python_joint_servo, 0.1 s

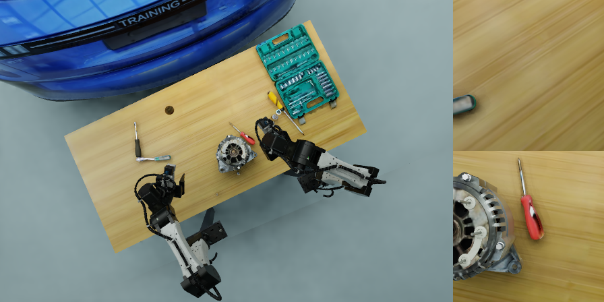R joints 40 85 98 -80 7 32, 258 -122 280, 38 15 -92, 13 -99 -10, 53. L joints 7 74 54 -40 31 35, 316 262 166, 49 -46 -74, -62 -78 7, 67. Camera 264 58 1376, 3 -2 -100, -47 -88 1
right.servo_j([0.701, 1.492, 1.713, -1.394, 0.129, 0.565])
right.gripper.move(0.053)
left.servo_j([0.131, 1.294, 0.941, -0.691, 0.549, 0.619])
left.gripper.move(0.067)

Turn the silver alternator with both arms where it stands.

right.servo_j([0.769, 1.560, 1.776, -1.363, 0.166, 0.641])
right.gripper.move(0.052)
left.servo_j([0.063, 1.130, 0.839, -0.641, 0.597, 0.566])
left.gripper.move(0.069)
